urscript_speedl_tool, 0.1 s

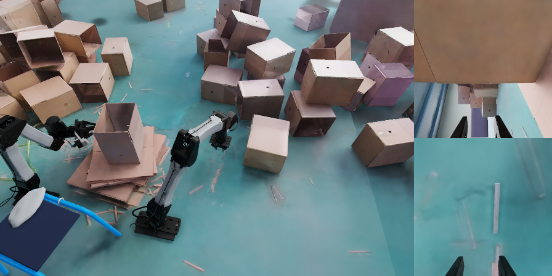R 75 1001 790, 1 100 10, 95 2 -32, 35. L -574 907 854, 97 0 25, 0 100 0, 28. Camera 1079, 0 76 65, 100 -1 0

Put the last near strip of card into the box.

speedl(in_tool([-0.002, 0.013, 0.039, 0.00, -0.07, 0.02]), a=5) # right
rq_move(159) # right
speedl(in_tool([0.000, 0.000, 0.000, 0.00, 0.00, 0.00]), a=5) # left
rq_move(178) # left
